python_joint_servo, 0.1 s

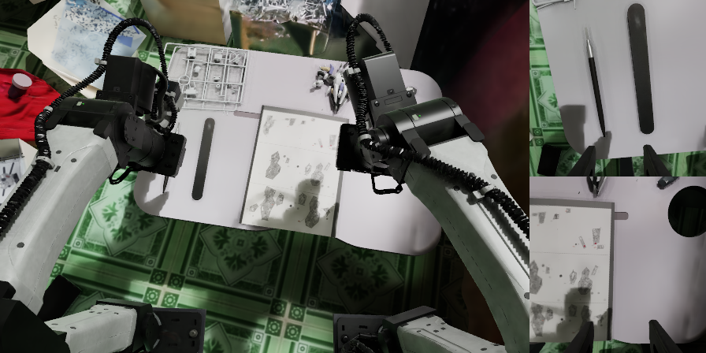R joints 19 82 67 -60 9 23, 293 -148 141, 30 -5 -95, -11 -99 2, 44. L joints -5 84 61 -54 2 7, 294 187 101, 22 -6 -97, -22 -98 1, 38. Camera 57 -1 716, 32 2 -95, 3 -100 -1
right.servo_j([0.328, 1.427, 1.173, -1.039, 0.149, 0.407])
right.gripper.move(0.044)
left.servo_j([-0.091, 1.463, 1.062, -0.938, 0.043, 0.123])
left.gripper.move(0.038)

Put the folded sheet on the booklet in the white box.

right.servo_j([0.119, 1.280, 1.126, -1.090, 0.048, 0.120])
right.gripper.move(0.048)
left.servo_j([-0.347, 1.577, 1.117, -0.865, -0.050, -0.209])
left.gripper.move(0.039)
